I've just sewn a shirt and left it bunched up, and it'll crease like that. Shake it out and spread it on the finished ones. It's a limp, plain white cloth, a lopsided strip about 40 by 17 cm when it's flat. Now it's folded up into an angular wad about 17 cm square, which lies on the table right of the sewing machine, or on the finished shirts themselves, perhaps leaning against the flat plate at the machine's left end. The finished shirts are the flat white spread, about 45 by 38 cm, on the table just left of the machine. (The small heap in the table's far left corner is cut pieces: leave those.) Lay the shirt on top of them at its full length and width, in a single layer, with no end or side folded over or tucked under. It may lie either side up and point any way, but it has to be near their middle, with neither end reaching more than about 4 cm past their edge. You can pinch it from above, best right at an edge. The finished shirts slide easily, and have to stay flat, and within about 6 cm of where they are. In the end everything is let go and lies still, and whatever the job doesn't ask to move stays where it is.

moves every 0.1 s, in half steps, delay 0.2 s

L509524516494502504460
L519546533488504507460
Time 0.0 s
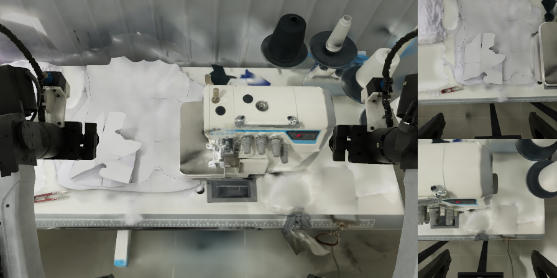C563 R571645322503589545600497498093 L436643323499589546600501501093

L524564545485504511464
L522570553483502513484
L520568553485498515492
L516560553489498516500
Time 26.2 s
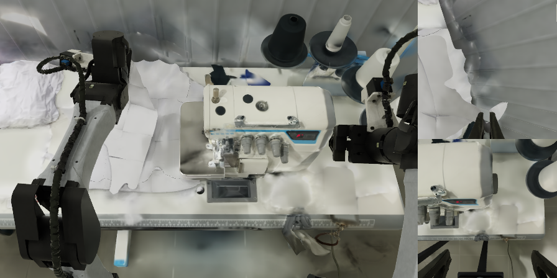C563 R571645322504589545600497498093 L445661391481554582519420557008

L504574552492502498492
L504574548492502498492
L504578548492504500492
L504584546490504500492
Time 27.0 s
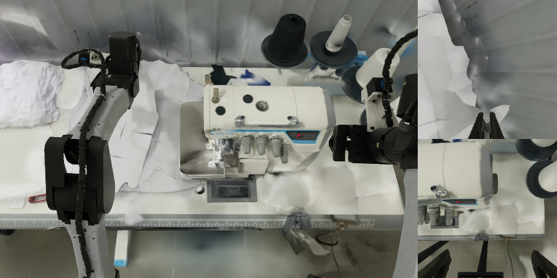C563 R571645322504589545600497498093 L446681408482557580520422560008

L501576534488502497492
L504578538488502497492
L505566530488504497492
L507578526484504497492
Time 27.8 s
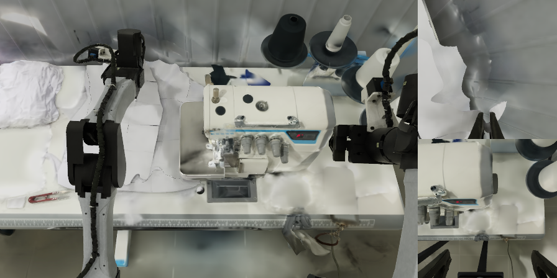C563 R571645322504589545600497498093 L445694425481556581520422559008

L510580500478504497492
L510578492478504497492
L512578491478504497492
L513578487478504497492
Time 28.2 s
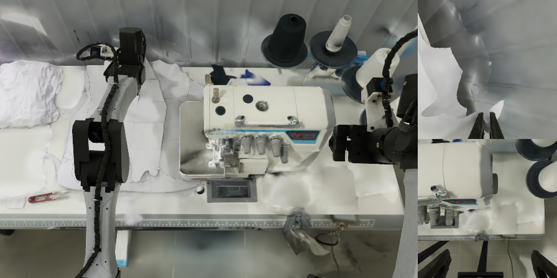C563 R571645322504589545600497498093 L444697429481556580520422559008

L513580487478504497492
L513580487478504497492
L515582487476504497492
L515580485476504497492
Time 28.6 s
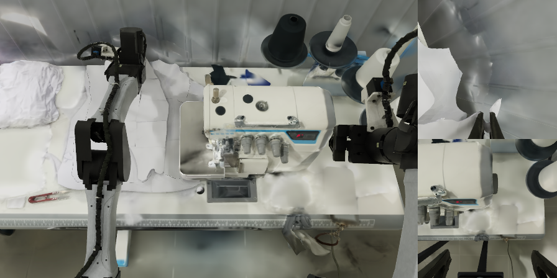C563 R571645322504589545600497498093 L444698430480556580520422560008

L515574481478504497492
L513570477478504497492
L513568477478504497492
L513568477478504497492
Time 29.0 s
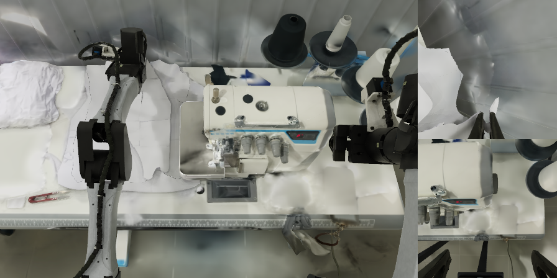C563 R571645322504589545600497498093 L444700431480557580520423560008

L513568477478504497492
L511566476478502497492
L507558478482502497492
L505540484488500497492
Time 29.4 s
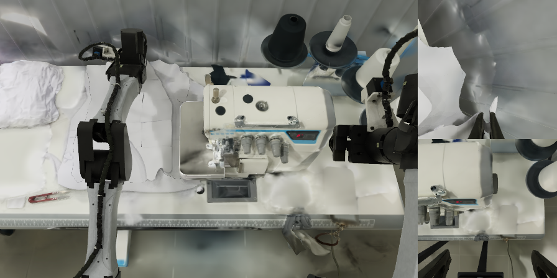C563 R571645322504589545600497498093 L444703430481560578520425563008

L504516492
L502502496
hold
hold
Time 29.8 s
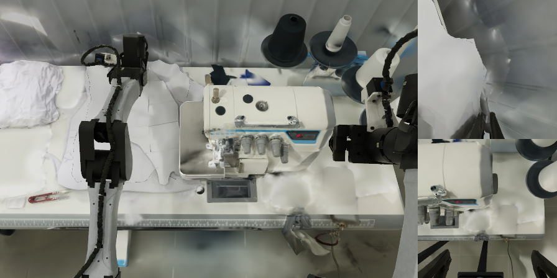C563 R571645322504589545600497498093 L444708428482564574519428567008

hold
hold
hold
L502496498
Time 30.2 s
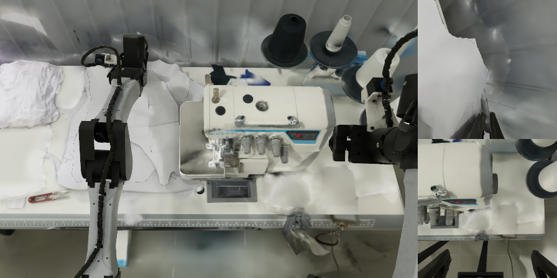C563 R571645322504589545600497498093 L444708428482564575519428567008

L502496498
L502496498
L502496498
L502490496498508498492
L500482494496512496492
L498478494496518494492
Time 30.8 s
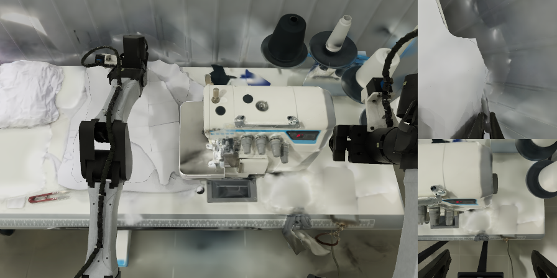C563 R571645322504589545600497498093 L444709428482564575519428566009

L494474494496522492492
L496472496496522492492
L494472498498522492492
L492474500498522494492
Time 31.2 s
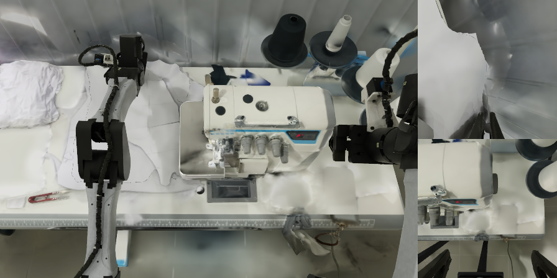C563 R571645322504589545600497498093 L445709427490567574520429567009

L490474502500522496492
L490478504500520496492
L490482506502518498492
L488488507502516498492
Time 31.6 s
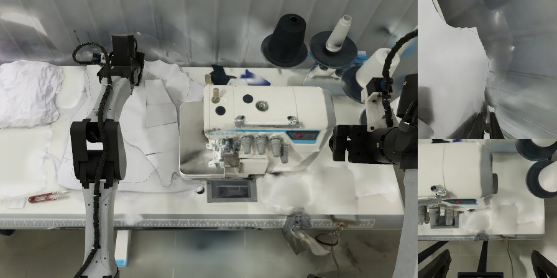C563 R571645322504589545600497498093 L445709426500569572522429567009

L487494511504514498492
L487496513506512500492
L485496517508508502492
L485496517508506502492
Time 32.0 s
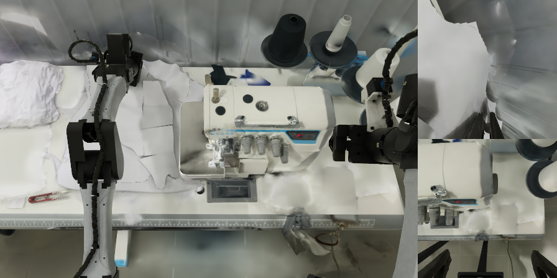C563 R571645322504589545600497498093 L445708425507570571524430567008

L485496517508504504492
L485494517508504504492
L483494517508502504492
L485494515508502502492
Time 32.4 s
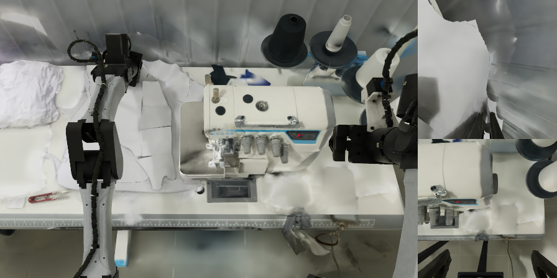C563 R571645322504589545600497498093 L445709425508570571525430567009

L485496511506500502492
L486494509506498502492
L488494509506498502492
L490494506
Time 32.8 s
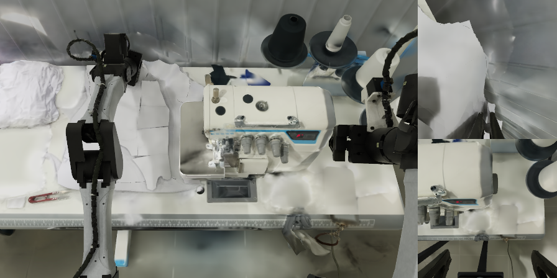C563 R571645322504589545600497498093 L445709427509569571527429565009

L492496504
L496496502
hold
hold
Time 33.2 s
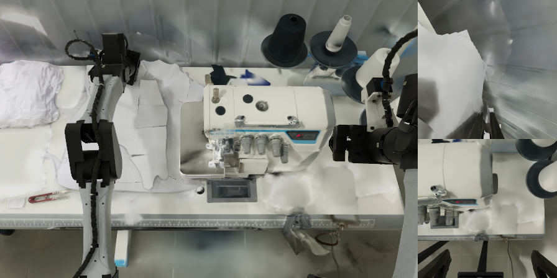C563 R571645322504589545600497498093 L443708427509568573527428564009

hold
hold
L504498500
L504498500
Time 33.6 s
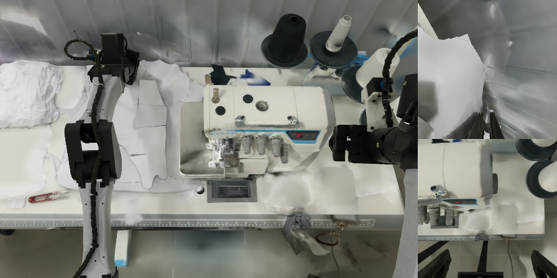C563 R571645322504589545600497498093 L443708427508568573527428564009

L504498498
L504498500
L504498498
L502498498
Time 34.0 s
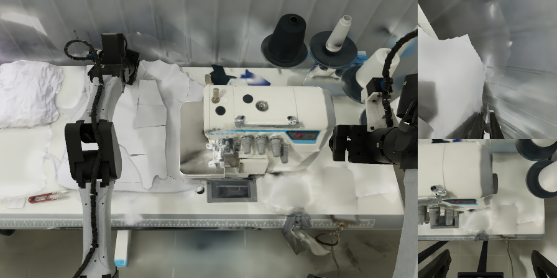C563 R571645322504589545600497498093 L443708427508568573527428564009

hold
hold
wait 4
L500498498498500500524
L502496498498500500524
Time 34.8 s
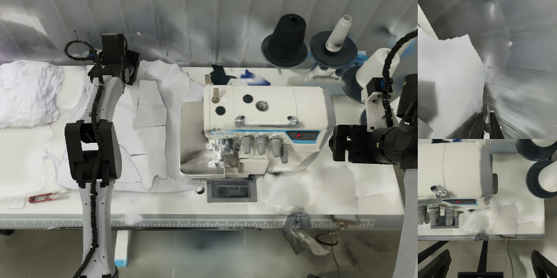C563 R571645322504589545600497498093 L443709427508568573527428564008

L500492494498498500520
L499498482492498500500
L499478470492498500500
L500456460492500500500
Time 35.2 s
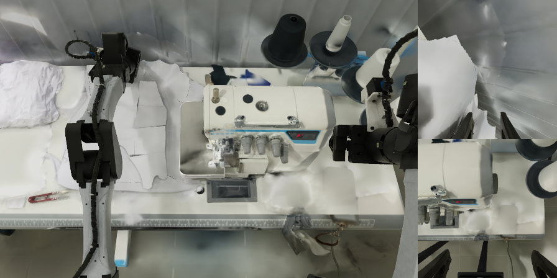C563 R571645322504589545600497498093 L444707428508566575527426562032

L494430446494498500500
L489406439496496500500
L469380429500488500500
L451356426504480500500
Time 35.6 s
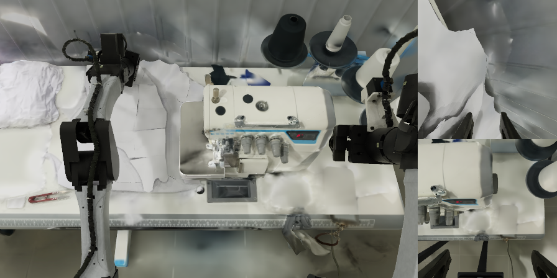C563 R571645322504589545600497498093 L444704420508572569527432568032

L436350415506472500500
L430356411504470500500
L430372405500468500500
L434382403498470500500
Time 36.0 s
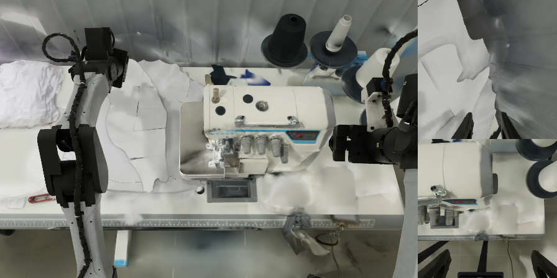C563 R571645322504589545600497498093 L437685406500573569520433571032

L432398397496470500500
L429408391496472500500
L432424399498476500500
L438438411500480500500
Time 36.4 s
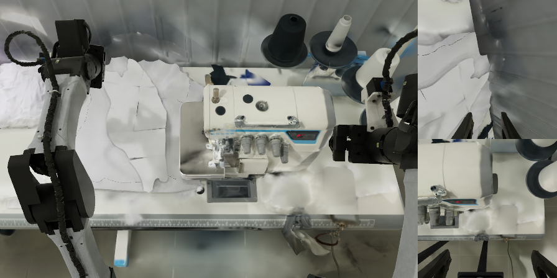C563 R571645322504589545600497498093 L426669391490574567509434575032

L447450424500484500500
L464464444502490500500
L464462446502492500500
L461458440504492500500
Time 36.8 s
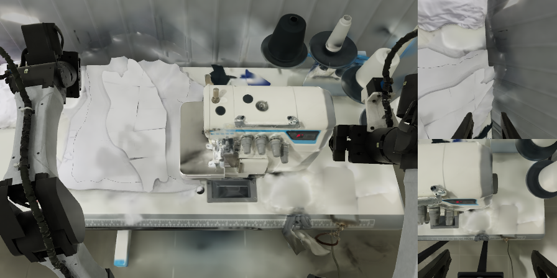C563 R571645322504589545600497498093 L417662378484575564502436576032

L455450436506490500500
L464450444506494500500
L474452455506498500500
L482462463506500500500
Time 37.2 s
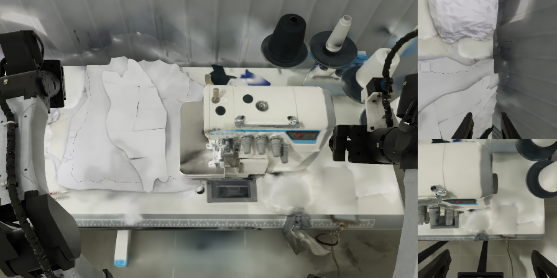C563 R571645322504589545600497498093 L409658368479576562496436577032

L484470465
L485470469504500500500
L489468475
L495470482506504502500
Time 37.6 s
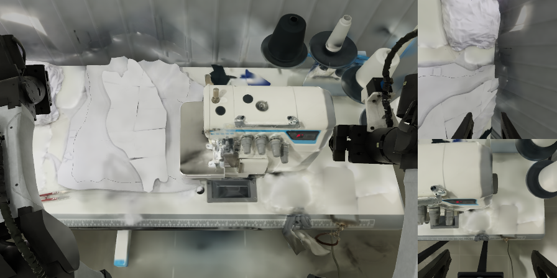C563 R571645322504589545600497498093 L405655363477576561493436577032

L495470484506504502500
L495470486508504502500
L495472486508502500500
L495472486506502500500
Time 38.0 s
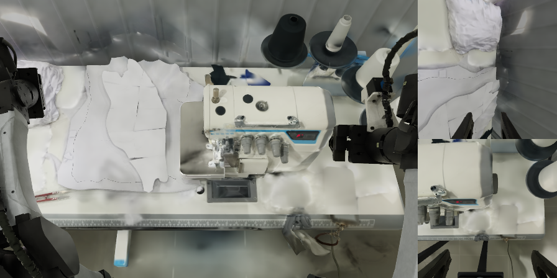C563 R571645322504589545600497498093 L404653360476576561493436577032

L498474490506504500500
L500474496506504502500
L504474500508506502500
L504472502508506502500
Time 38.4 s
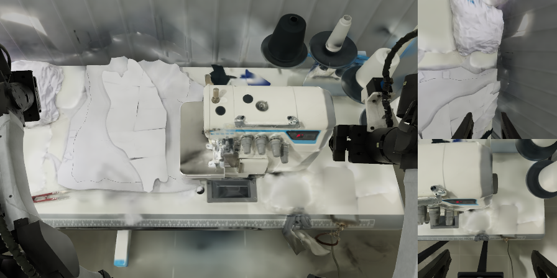C563 R571645322504589545600497498093 L402653358476577560492437577032

L504472502510504502500
L504472502510504502500
L502474502508504502500
L500482504506502502500
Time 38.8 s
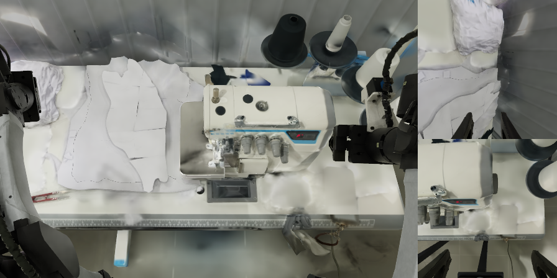C563 R571645322504589545600497498093 L403652357476576561492436577032

L498490506
L498492506
L498492506
L498494506
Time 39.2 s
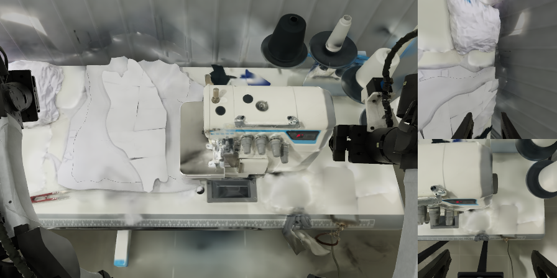C563 R571645322504589545600497498093 L403651357477575562493435576032

L498494506
L498496504
hold
hold
L500506502
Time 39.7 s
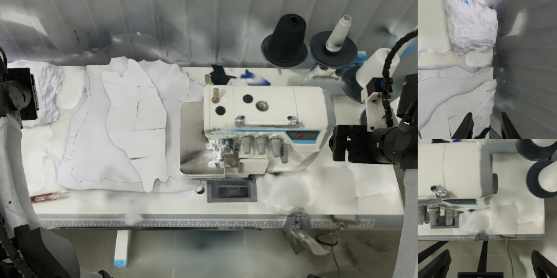C563 R571645322504589545600497498093 L403649358476574563494434575032

L500506502
L500506500
L500506502
L500506502
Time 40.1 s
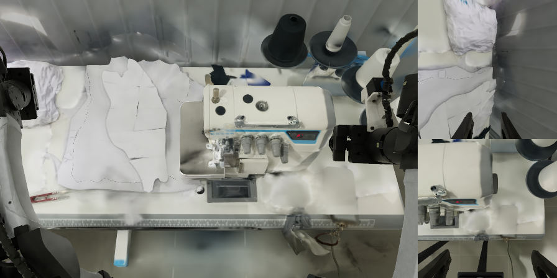C563 R571645322504589545600497498093 L403649358476574563494434575032

L500506502
L500506502
L500506500
L500504500
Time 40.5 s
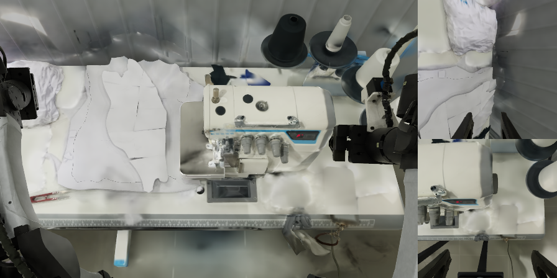C563 R571645322504589545600497498093 L403649358476574563494434575032

hold
hold
hold
hold
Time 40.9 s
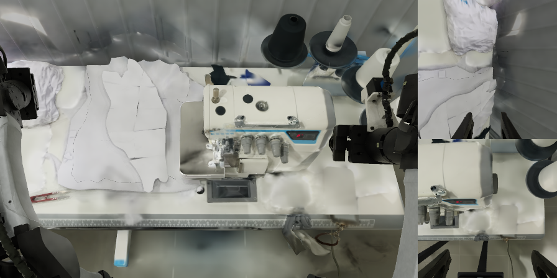C563 R571645322504589545600497498093 L403650358476574563494434575032

done
